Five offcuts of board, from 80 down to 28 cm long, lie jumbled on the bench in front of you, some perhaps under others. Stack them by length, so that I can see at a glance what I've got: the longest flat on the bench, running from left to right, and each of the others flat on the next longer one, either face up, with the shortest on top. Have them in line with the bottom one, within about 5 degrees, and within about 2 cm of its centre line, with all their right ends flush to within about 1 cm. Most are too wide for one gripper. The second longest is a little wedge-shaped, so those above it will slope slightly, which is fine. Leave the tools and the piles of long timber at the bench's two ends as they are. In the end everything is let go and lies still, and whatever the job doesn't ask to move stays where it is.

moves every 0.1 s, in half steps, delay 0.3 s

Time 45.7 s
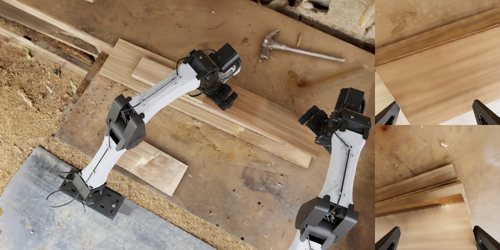C572 R595759330496597523569520430095 L521760359527596503570483430095

R375496579523480537500 L641438412482542438500
R379504586523480537500 L644444414484542437500
R380508587523480537500 L648450416484542437500
R381510589525480536500 L651450417486542436500
R380506583525480536500 L650450415486542436500
R376504578525482536500 L649450414487542435500
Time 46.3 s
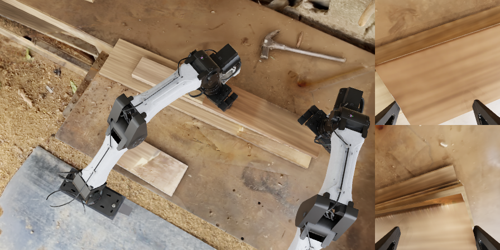C572 R595762331496597522569519430095 L521761359526597502570483430095

R375504572525482536500 L647456410486542436500
R374508567523482537500 L643462408484542437500
R388510559519486533500 L623472418485538446500
R403512552516488530500 L605482427486534455500
R432516538510492520500 L573494447490526469500
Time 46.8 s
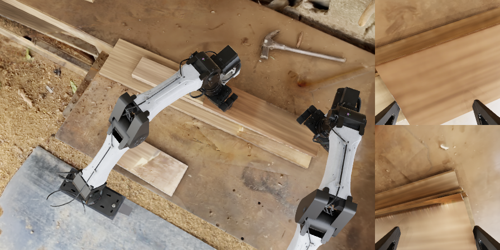C572 R596767333496598521569518430095 L521766361526597502571482431095

R461520524505498511500 L542506469492520479500
R482516513503500505500 L517506482493516488500
R504512502500504500500 L495506496492510495500
R512492500 L487486499491510496500
R517472497504504502500 L481466503490508495500
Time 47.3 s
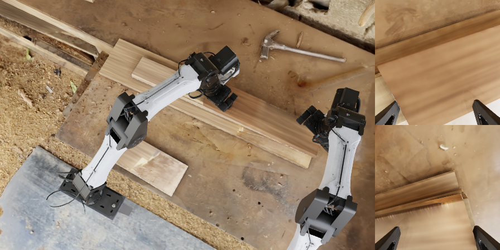C572 R596768333496598521569518430095 L522766361528596502570481431095

R507440493506502501500 L476434499490506495500
R498416489507500500500 L473410498491504494500
R457410480507494500500 L452416480491504496500
R418410471506488498500 L432430463490506499500
R375428458504484500500 L403460443488504503500
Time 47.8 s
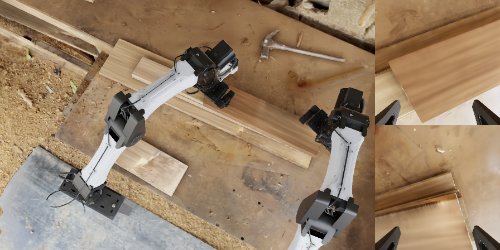C572 R598765333497597522568518429095 L519760362529596500568479430095

R343450457504480500500 L388464438492504498500
R333478456505480497500 L387472441496504493500
R340494464508484495500 L399482452503504489500
R350502469513488494500 L407492457504504488500
R355504473515490493500 L410502458503504489500
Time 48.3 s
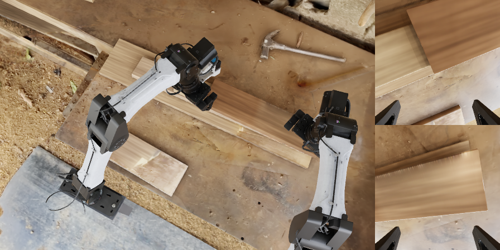C572 R583753325495597522574519436095 L504755355524597493569478431095

R357508472517490494500 L410504458503504489500
R356508475517490494500 L410504458503504489500
R355510473516492495500 L406504455503506489500
R354510474516492495500 L405506454503506489500
R356512470516494495500 L404508452501506490500
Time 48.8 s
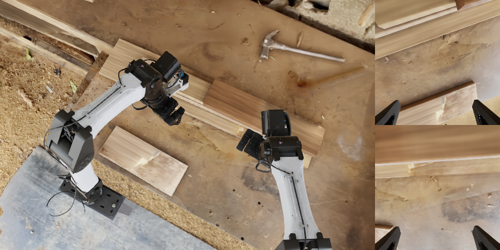C572 R546757312493598521586516451095 L478757343522597491571478433095

R356514466517494497500 L404512449502506492500
R356512466517494497500 L406514448500508493500
R356512466515494498500 L404516445500508493500
R358516469515496498500 L403516443498510494500
R359528471512496497500 L402518439497510495500
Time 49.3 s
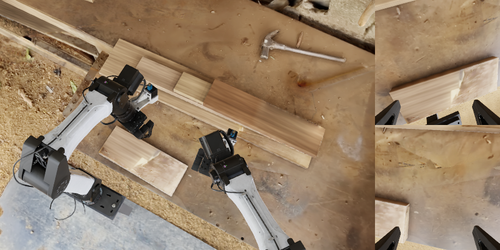C572 R514762302494597524593515466095 L455761334522597492572478434095

R380532481511498498500 L421524446495512496500
R399528490512500500500 L439530451495514496500
R438520503510506501500 L466528465497516495500
R463514512510508501500 L482524476500514496500
R482506516507508500500 L497512488501510494500
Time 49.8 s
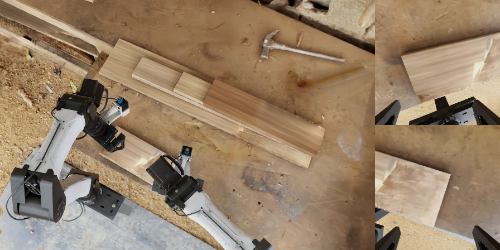C572 R487767292493596528597514478095 L434767325522597492574478436095

R486502516507506500500 L502504496504506495500
R487502513504506500500 L504498500504504495500
R486502511504504500500 L503496498504502495500
R486502511504504500500 L503496498
R488502510504504500500 L504496495
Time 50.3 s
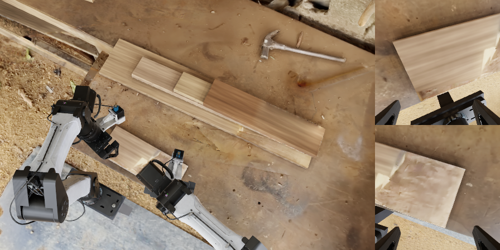C572 R482770291493595530596514478095 L431771322522597489570476433095

R491502508 L505498497
R493502504 L505498497
R497500502 L505498497
L505498497
L503500498
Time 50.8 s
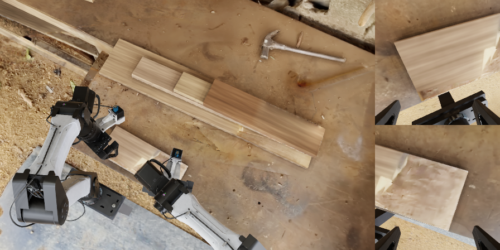C572 R481770292494595531596514476095 L431770322522597490570477432095

hold
hold
hold
hold
R498506501 L502506499
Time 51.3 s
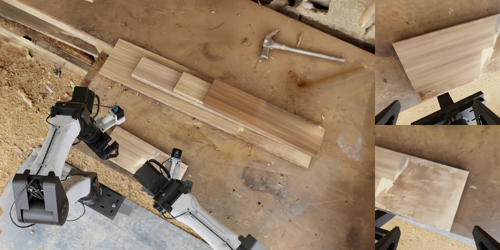C572 R481770293494594532596515476095 L431770321524597490569476432095

R497512502 L503514501498502501500
R494526506 L504528502
R493538507497500499500 L506538506498502501500
R494544506 L505542508
R495544503 L507538512
R498538501 L509532514
R501536497 L509528511
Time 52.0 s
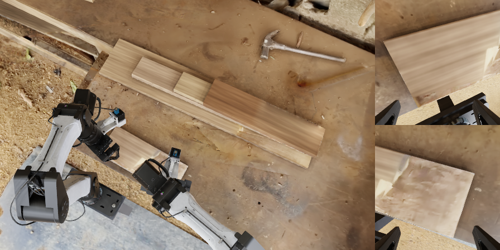C572 R479773294494594532596515476095 L431775320524596487569474433095

R504538495 L508526509
R505540492 L508526509
R505538492 L510524508
R505536492 L510522505
R500530496 L512516504
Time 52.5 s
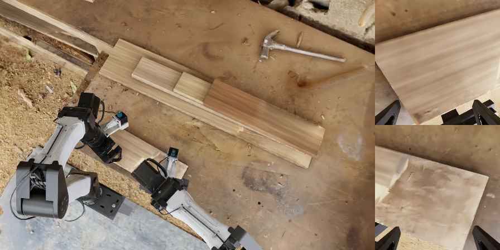C572 R478778295493594533596516476095 L432780320524596488568474432095

R495528496 L516518499
R483518503500500504500 L521516492498500497500
R471514511503498508500 L528516485495500492500
R453500520506496517500 L535512473488502484500
R436488526512494526500 L542510462482502478500
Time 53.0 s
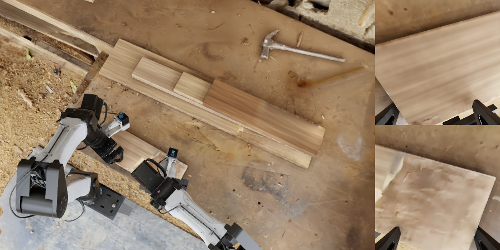C572 R477781296493594533596515476095 L432782320522597488570476432094

R415470537518492536500 L550504452477504472500
R393452548526490545500 L559500444473504465500
R381434556530488552500 L563492439471506461500
R370414563536488558500 L569482433469506458500
R371394565539488558500 L570466435471506457500
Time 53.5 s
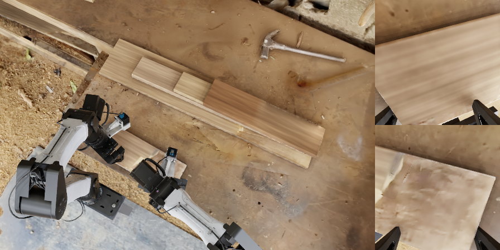C572 R476781297493594534595516475095 L433782320521597489571477433094

R370374568539488558500 L571450436470506455500
R385354570539486558500 L584430442472506456500
R401336572539486558500 L598408450475506457500
R441328579540484555500 L635396460480508453500
R475316584540480555500 L661396463480506453500
R507314590541476554500 L687400463480504453500
R523324592543470553500 L701404463479502452500
R529338591544466551500 L708406466479500452500
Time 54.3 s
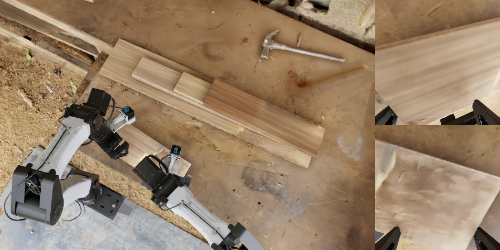C572 R479778297495595532595514472095 L438775324522597495568481430095

R526348590543462549500 L713404477482500450500
R524356584541460547500 L716396487489500448500
R525364577538458545500 L724388496495502447500
R528374570535456544500 L730386502501504445500
R530378566532454544500 L733386507505506445500
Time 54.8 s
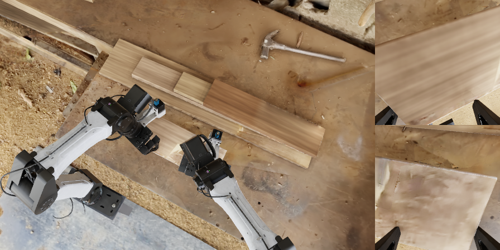C572 R511762305497595531594513469095 L466762325528596497568478430095

R533388564531454542500 L737394509507504444500
R537398559530454540500 L742400509512504443500
R540418555527454540500 L744414509513504442500
R540440553522454538500 L747420510516504443500
R540462553517456539500 L746426511518504442500
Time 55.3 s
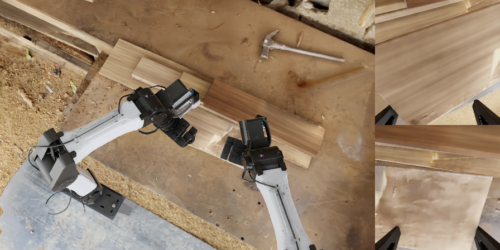C572 R541753312495595530594514470095 L494752328534594499570474433095

R541480547512456537500 L748424512519504441500
R538486542510458539500 L746424508519504441500
R536486539512460537500 L745422507519504441500
R510492534512462537500 L719430499517506444500
R485500528511462540500 L692440490515506448500
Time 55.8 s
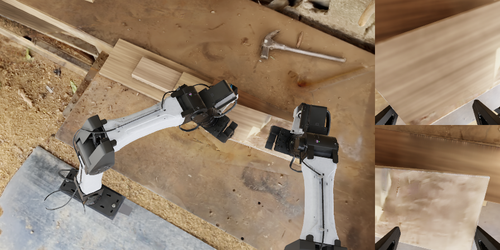C572 R571749319493595530595515473095 L523752332538592504571473435095

R443502522511462540500 L647446478512510455500
R418498521512466542500 L621446471508512457500
R403486518515468543500 L604438466508514457500
R401478520517472542500 L603430464507514455500
R402476521517474542500 L603426464509514454500
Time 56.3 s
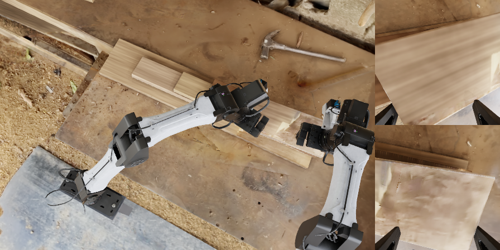C572 R591754322492596526596514476095 L545755338543590511573473437095

R402476521517476542500 L603426464509516454500
R402476521517476542500 L603426464509516454500
R402476521517476542500 L601426462509516454500
R402476521517476542500 L601426462509516454500
R402476521517476542500 L601426462509516454500
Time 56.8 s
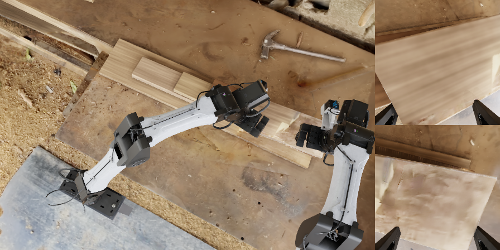C572 R591754322491596525597515479095 L545756338542590511574473438095

R403480523516476540500 L605428467509516454500
R403482523516476540500 L607430471509516454500
R404490527517476542500 L613434481509518454500
R406498531516476540500 L618436492509518454500
R406506535516476540500 L622440499509518454500
R405512536516476540500 L619442498509520454500
R404514535516476540500 L615444487509520454500
R404514532518476540500 L609446474509522454500
R402512528517476539500 L605452465507522455500
R403510530517476539500 L604462463506522456500
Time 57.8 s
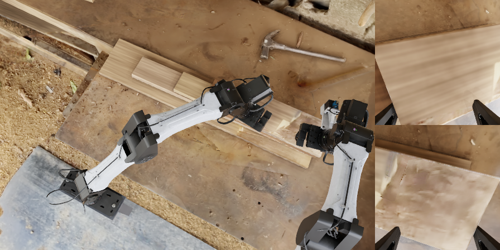C572 R592757323490596525596515478095 L548759344541590512575474439095

R407508525515476538500 L597476463505520459500
R411512520512478537500 L592482466504518462500
R427516515509482532500 L575494476506514468500
R441522511505484527500 L558506487507510477500
R461522506504488521500 L535512499508506486500
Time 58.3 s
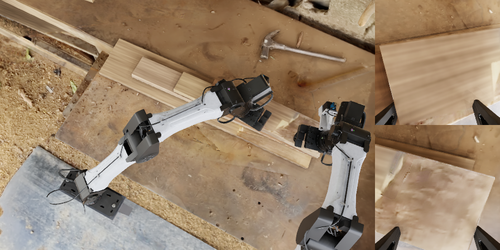C572 R592761323489596525596516478095 L548761345541590513575475439095

R481522500501492516500 L515520512508500495500
R491514496499492517500 L502512518507500496500
R502502492498494515500 L491504522504498500500
R504476488499492517500 L486478518503500498500
R504448481502492518500 L479452520502500496500
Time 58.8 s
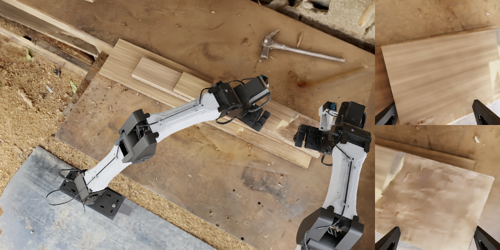C572 R592761323489596525596517478095 L547761345543589514574474438095

R508412460507494515500 L461414513507498493500
R508394441510494512500 L449378501512498490500
R506386419514494510500 L440352488522500482500
R505368410521494508500 L436348481525500480500
R500378425524492504500 L448386488525498484500
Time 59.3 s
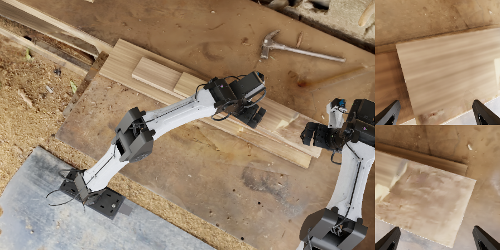C572 R595755324486595527596520480095 L544760346543590512574473438094

R489408438520492506500 L468420499522498486500
R480456461511490510500 L491460508516498492500
R475486475503492512500 L501482513513498494500
R475496483500492512500 L509484514513496494500
R479494485502494511500 L509482514513496494500
